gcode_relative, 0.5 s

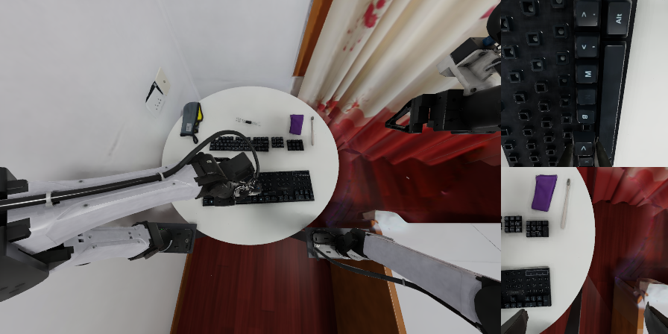R 273 -352 315, 46 2 -89, 2 -100 -1, 92. L 161 84 50, 4 -4 -100, -100 -8 -4, 16. Camera 54 -3 573, 38 2 -92, 3 -100 -1

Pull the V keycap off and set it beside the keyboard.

T2 G91 G1 X-52.5 Y-8.2 Z-6.7 A-0.3 B-1.1 C-17.7 S9.6
